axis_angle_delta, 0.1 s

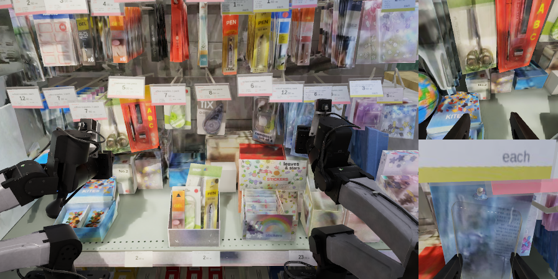R 253 -316 312, 98 -16 10, -16 -99 -1, 54. L 210 253 248, 98 -6 -21, -6 -100 0, 45. Camera -517 -37 609, 92 1 -39, 0 -100 -1

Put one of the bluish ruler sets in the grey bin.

right position: -0.3 -0.1 0.1; rotation: -0.38 0.41 -0.83 0.6; gripper: 1.3
left position: 0.0 0.0 0.0; gripper: 4.6
